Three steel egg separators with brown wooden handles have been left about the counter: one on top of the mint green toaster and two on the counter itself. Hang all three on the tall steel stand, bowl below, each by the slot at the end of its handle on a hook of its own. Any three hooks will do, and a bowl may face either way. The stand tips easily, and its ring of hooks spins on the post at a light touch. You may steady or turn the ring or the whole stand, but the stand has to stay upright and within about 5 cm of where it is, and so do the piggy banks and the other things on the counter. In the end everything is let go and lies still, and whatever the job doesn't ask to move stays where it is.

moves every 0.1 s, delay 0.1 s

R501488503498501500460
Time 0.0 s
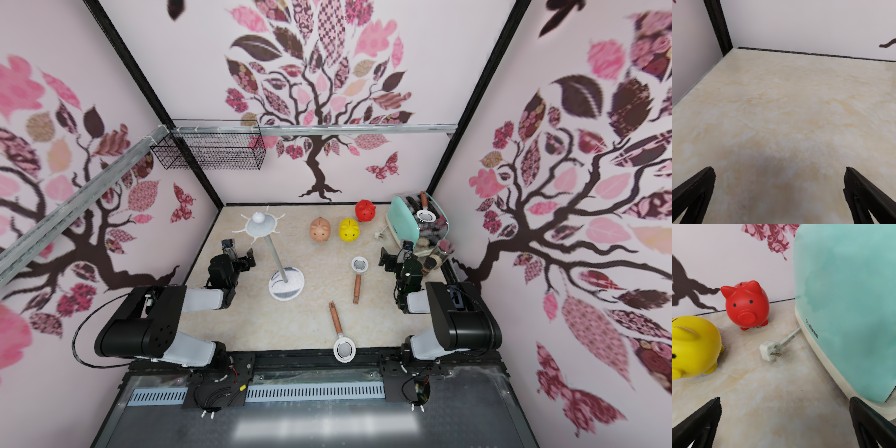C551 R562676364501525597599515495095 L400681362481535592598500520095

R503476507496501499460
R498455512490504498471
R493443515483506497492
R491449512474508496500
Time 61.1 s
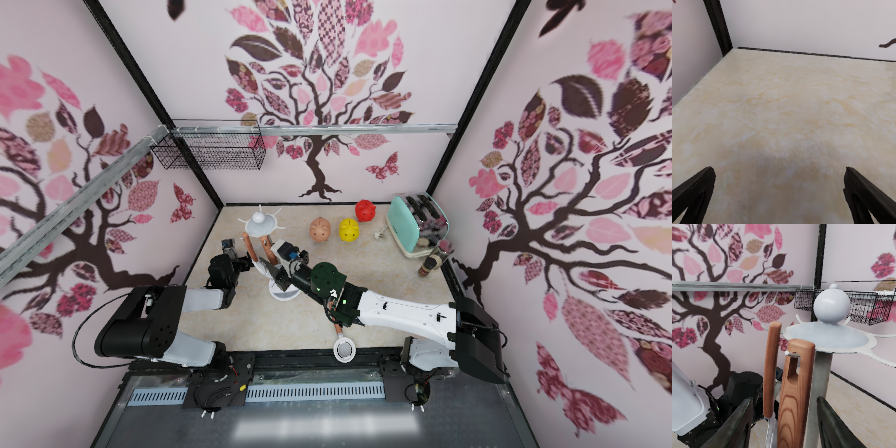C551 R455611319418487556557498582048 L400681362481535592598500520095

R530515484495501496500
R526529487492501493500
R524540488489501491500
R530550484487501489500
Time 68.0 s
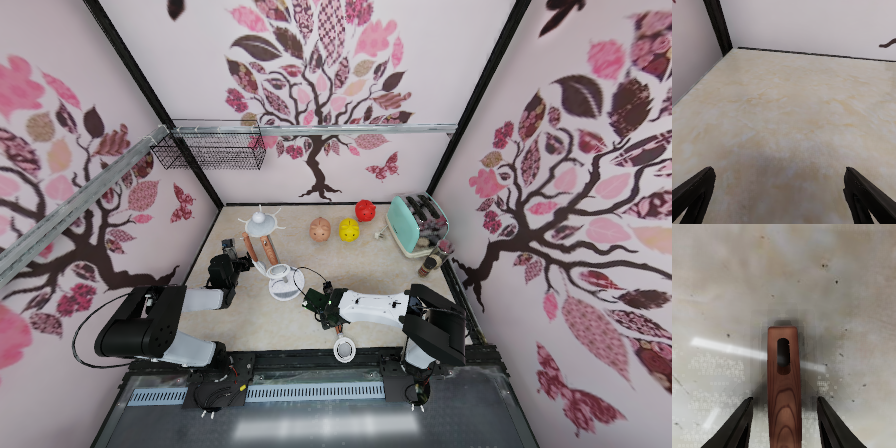C551 R500701301499598519596495527048 L400681362481535592598500520095

R498501501
hold
hold
hold
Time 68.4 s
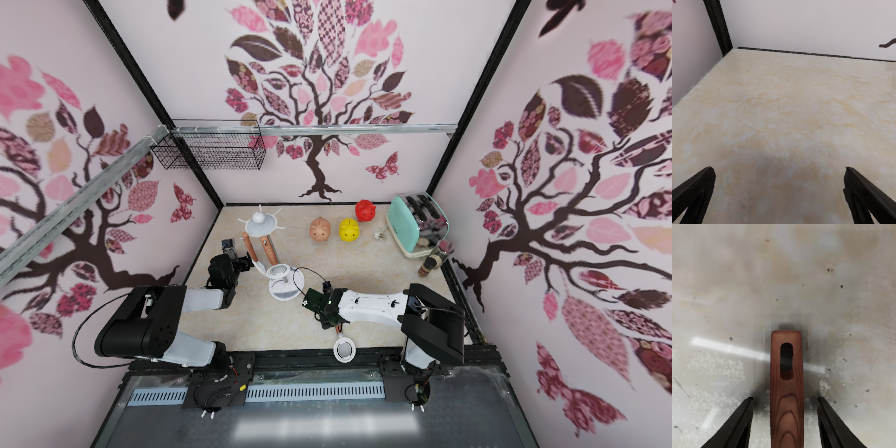C551 R499701302499598519596496528048 L400681362481535592598500520095

hold
R500500500500500500460
R500500500500500500460
R500500500500500500472
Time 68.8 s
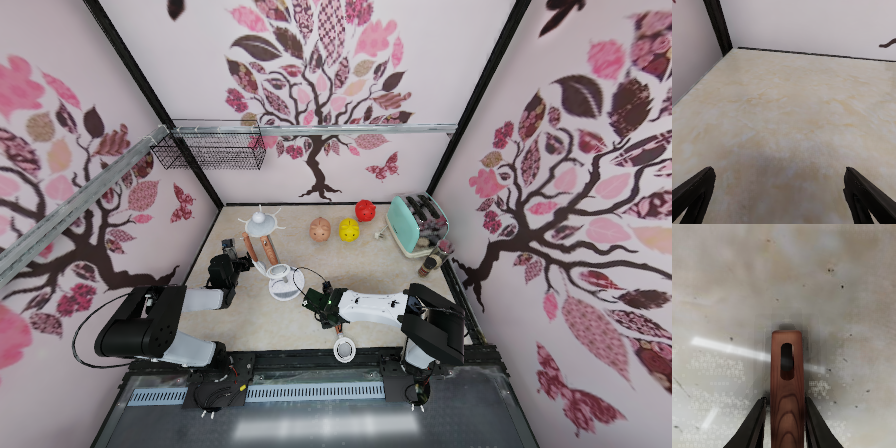C551 R499701302499598519596496528026 L400681362481535592598500520095

R500500500500500500479
R500500500500501500479
R500500500500500500479
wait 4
R500487500500500502490
R500474500500500504490
R498459503502497509490
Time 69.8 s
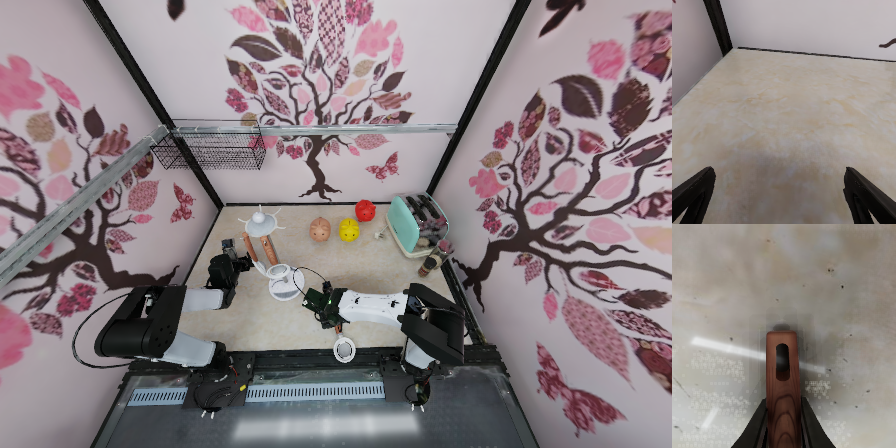C551 R499701302499598519596496528022 L400681362481535592598500520095

R495446506504495515490
R493443510506492520490
R492447511507491521490
R493454512508489522490
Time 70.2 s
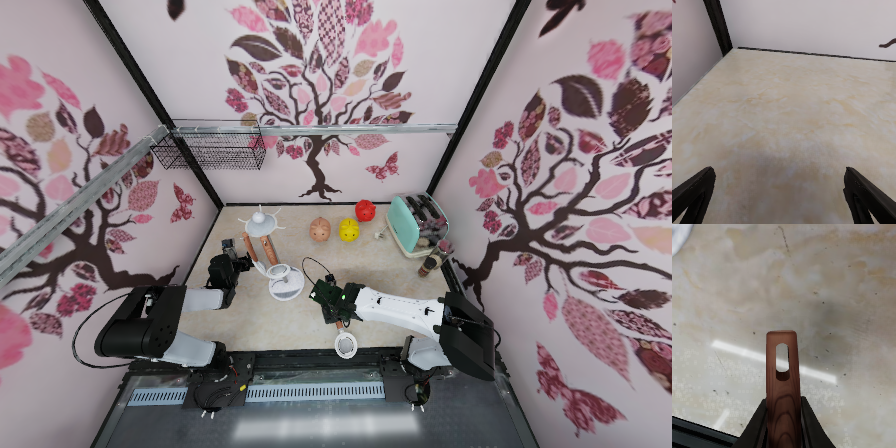C551 R499687304484596523595509530022 L400681362481535592598500520095

R492459511508488522490
R491461511509487523490
R487459511510486525490
R484457512512485525490
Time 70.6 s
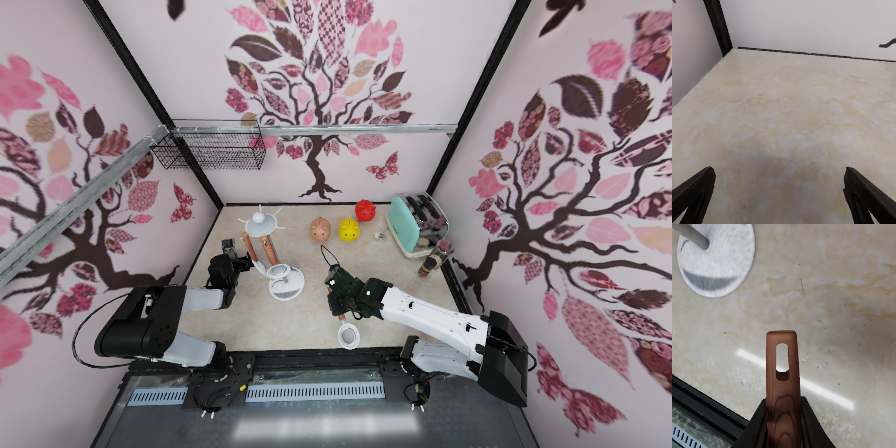C551 R499675308463589528589525538022 L400681362481535592598500520095

R483456512513485526490
R480454512515485525490
R480453512517485525490
R478451512519485525490
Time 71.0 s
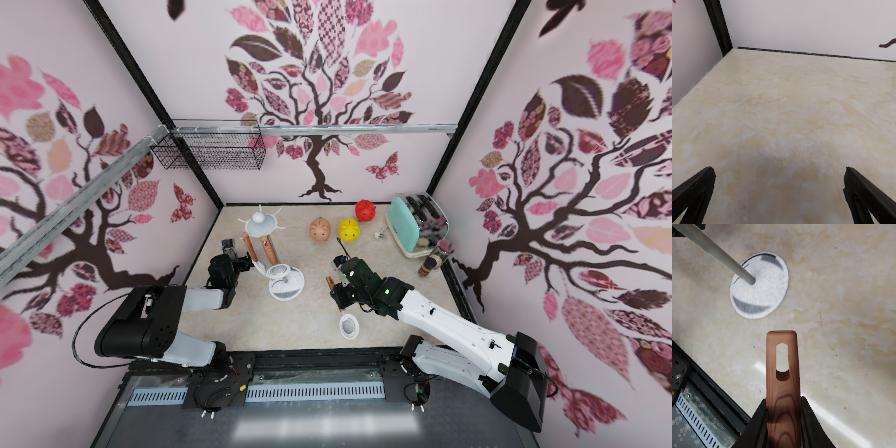C551 R497665313444576531578538549022 L400681362481535592598500520095

R478450513520485524490
R477449513522485524490
R477447513523486524490
R477446512525486523490
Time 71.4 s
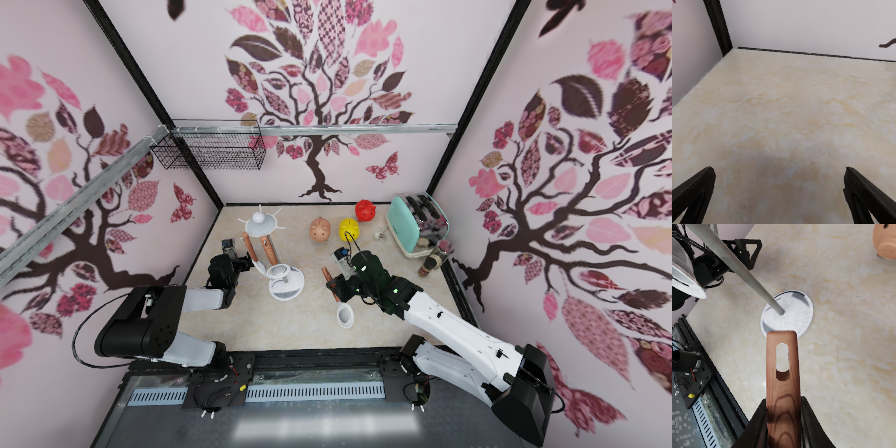C551 R493656317428560534565543562022 L400681362481535592598500520095

R477444512526487523490
R477442512528487523490
R478443512529487522490
R478445513530488521490
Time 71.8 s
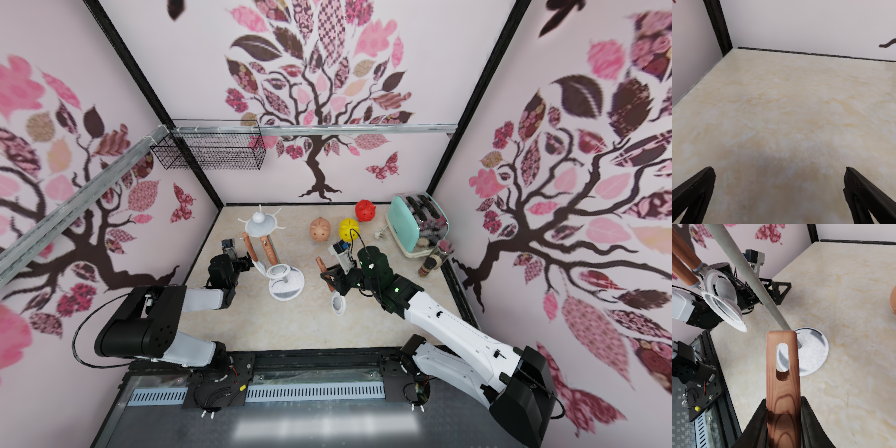C551 R488645321416541536552540576022 L400681362481535592598500520095

R478445512530488520490
R479444511531489521490
R481442510531489521490
R482440508532489521490
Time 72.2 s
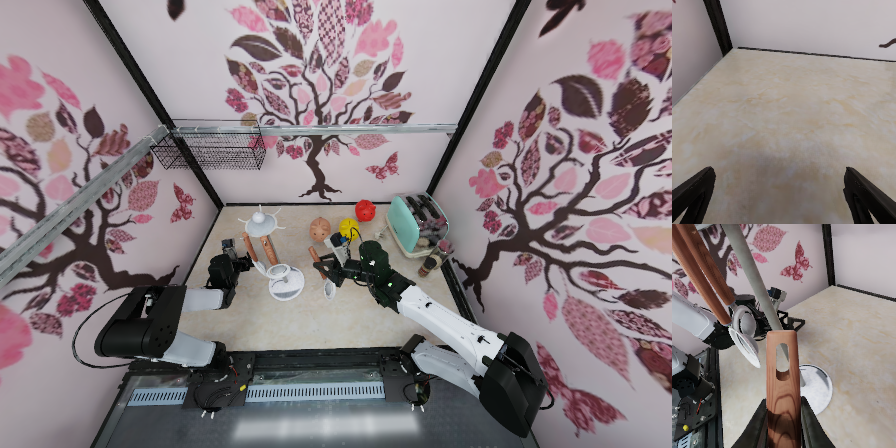C551 R482636327409521535540529587022 L400681362481535592598500520095

R483440507532489521490
R483440505530490519490
R484438503528492518490
R486440500523494515490
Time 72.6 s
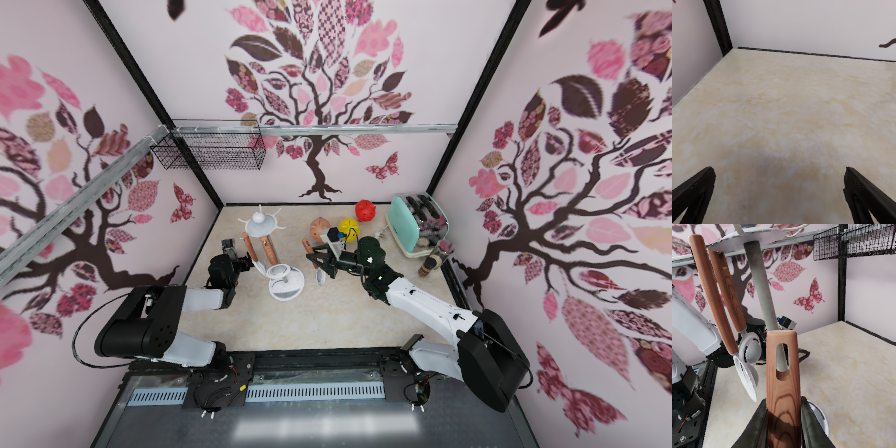C551 R477630331405504529530517594022 L400681362481535592598500520095

R489446497519496513490
R493458495514497510490
R496468495511498507490
R497472494509498506490
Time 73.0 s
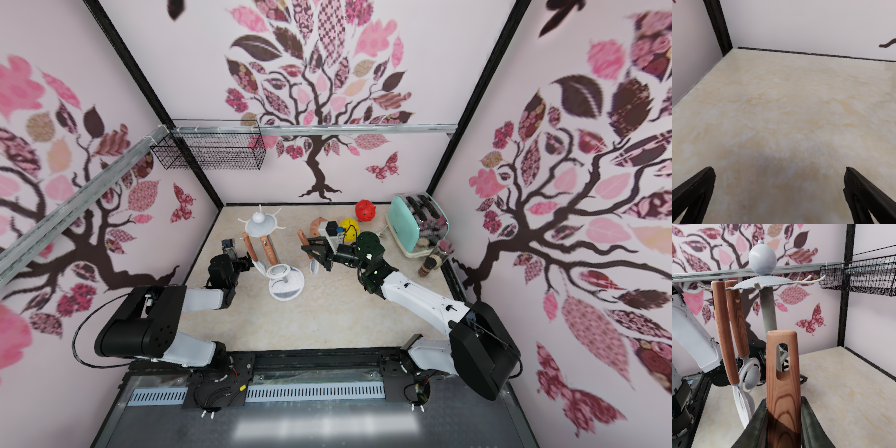C551 R474622332404494527527508596022 L400681362481535592598500520095

R497473494508498506490
R497473494508498506490
R497474494508498506490
R498477495507498505490
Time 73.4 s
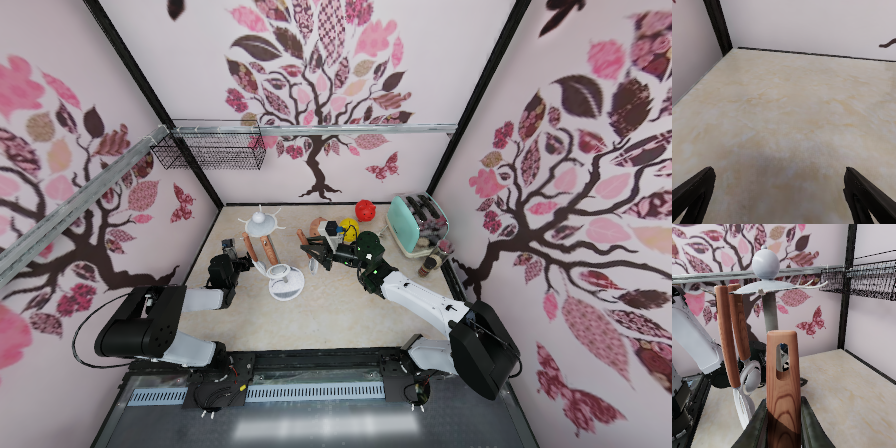C551 R474620332404492527526506596022 L400681362481535592598500520095

R500485496505499503490
R501492498
R501497499
R501498499
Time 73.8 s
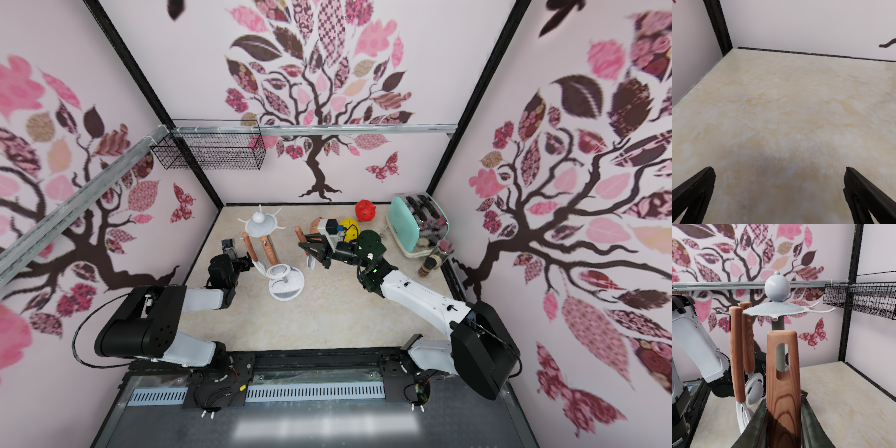C551 R473615331404488525524502597022 L400681362481535592598500520095

R501498499
R501498499
R501498499
hold
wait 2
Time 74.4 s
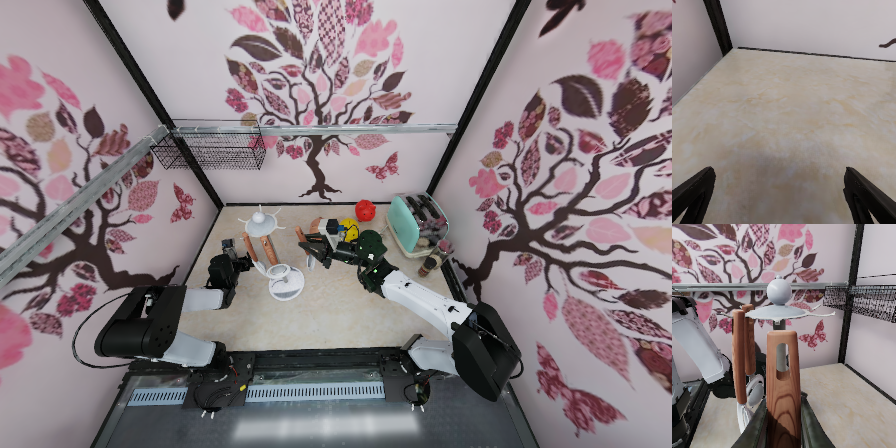C551 R474614331404487524524501597022 L400681362481535592598500520095

R500503500
R499503500
R499503500
R500502500
R500503501
R500502501
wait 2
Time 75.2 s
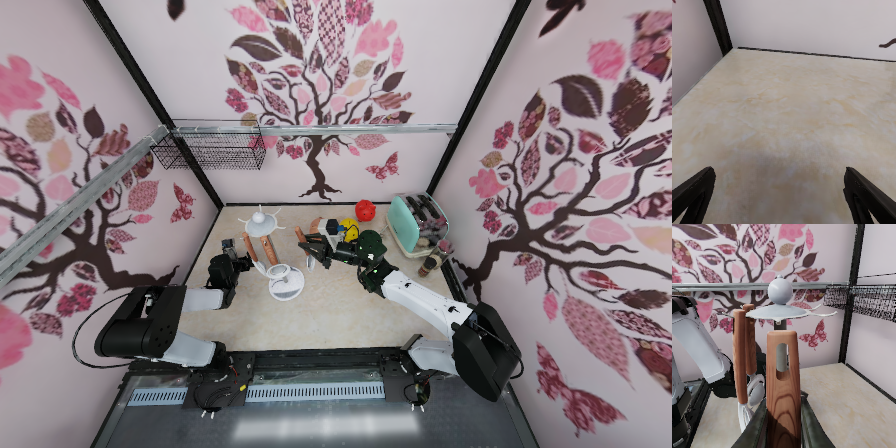C551 R474615330404487524524502597022 L400681362481535592598500520095

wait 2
R496493501
R492486500500501500490
R488483501
R487485502501502500490
R488495505
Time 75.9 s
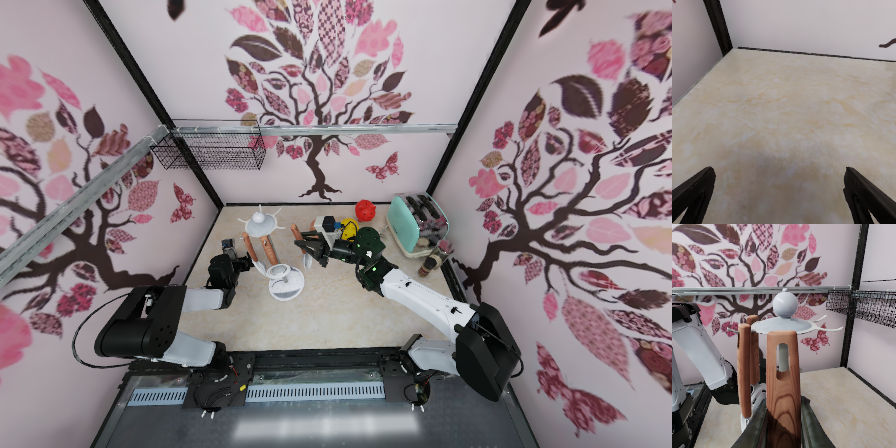C551 R471610329404486523523501597022 L400681362481535592598500520095

R489503507499503499490
R489507509498503498490
R492508508498502498490
R495505507
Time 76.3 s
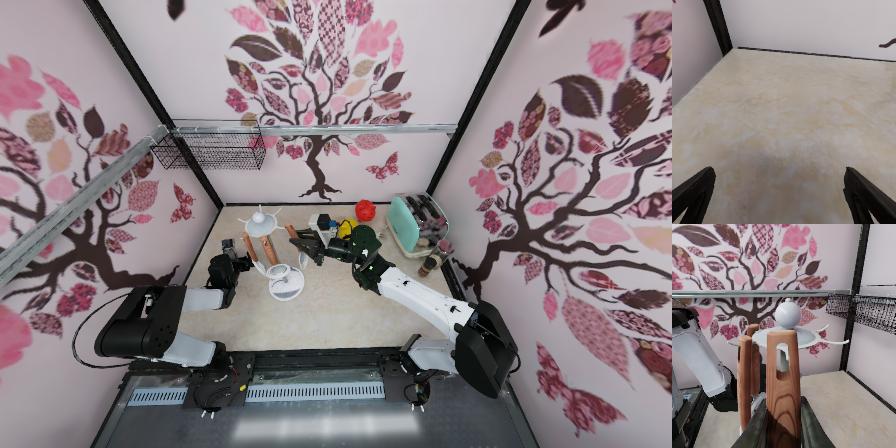C551 R468608330404486524524500597022 L400681362481535592598500520095

R497504506
R497504505
R497504505
R497504505
R498503504
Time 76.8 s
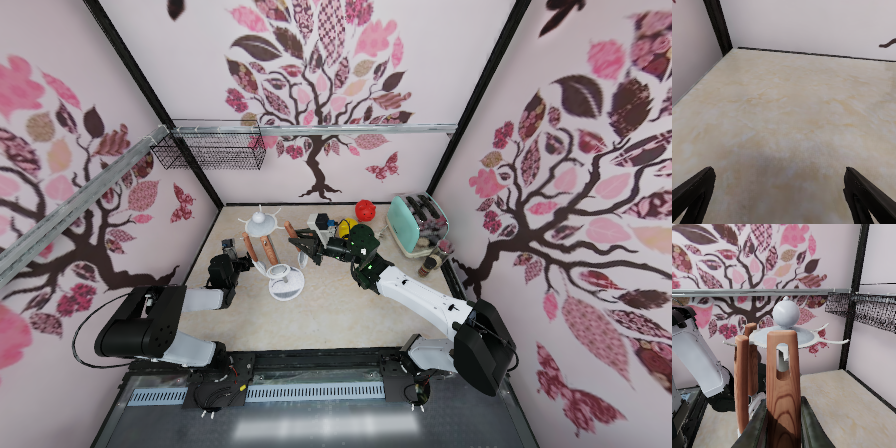C551 R468609330404487524525500597022 L400681362481535592598500520095

R499502503
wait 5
R499500500
R499500499
R497500500
R496500499
R495500500
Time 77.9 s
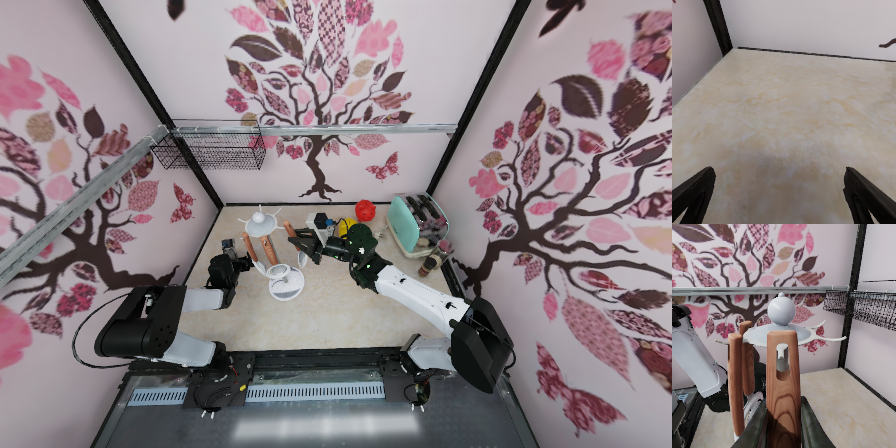C551 R467609331404488525525501597022 L400681362481535592598500520095

R494500501
R494499501
R494499501
R494501501
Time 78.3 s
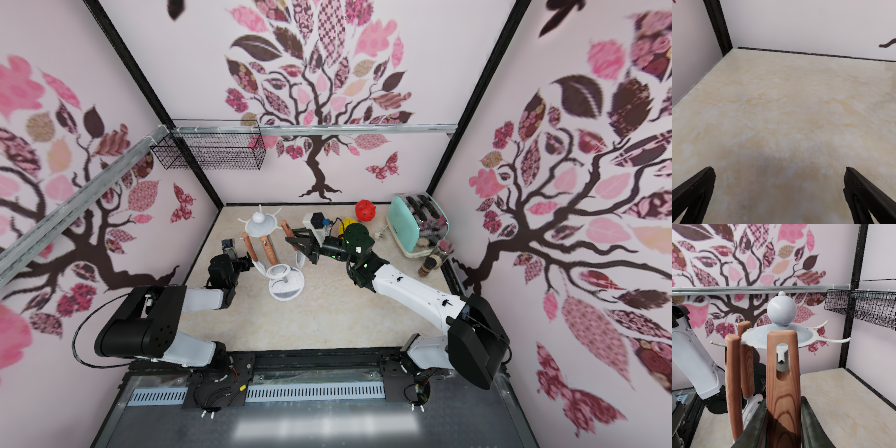C551 R465610332404488525525501597022 L400681362481535592598500520095

R493503501
R493505501
R494504501
R494501500
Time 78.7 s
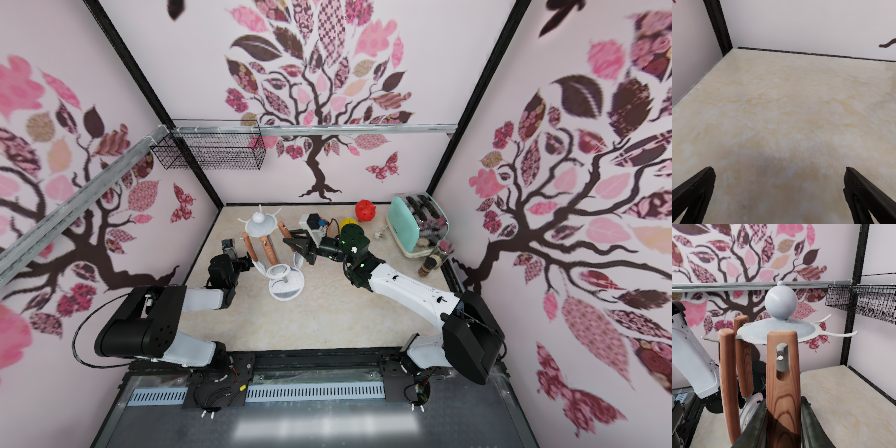C551 R463612332404490525525502597022 L400681362481535592598500520095

R495500500502501503490
R496499500502501503490
R498499500
hold
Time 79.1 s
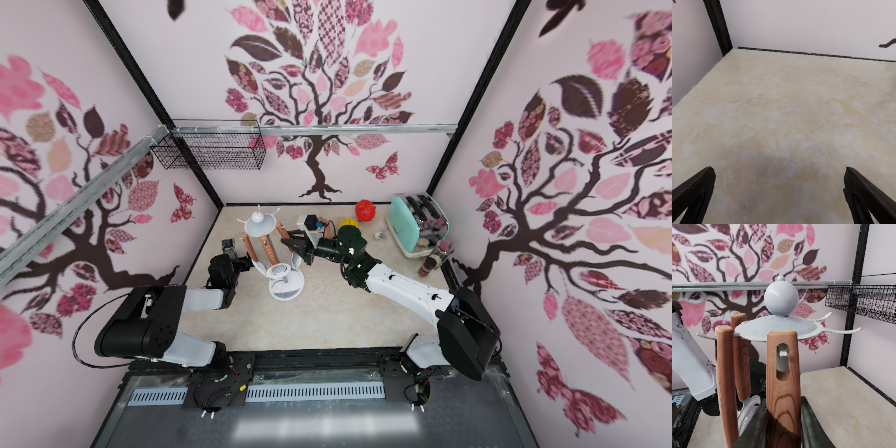C551 R461613333404489526526501597022 L400681362481535592598500520095

hold
hold
hold
hold
